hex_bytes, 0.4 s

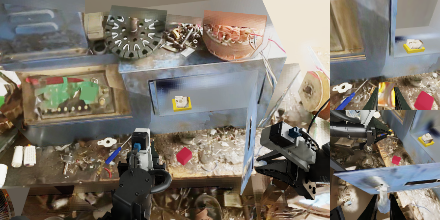R 150 528 225, -78 57 28, 33 0 94, 18. L -88 603 316, 6 25 97, 100 2 -7, 24. Camera 712, -6 82 57, 100 8 0

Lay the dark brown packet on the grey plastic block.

800800800800800800DC3923C1F89584D870800C66
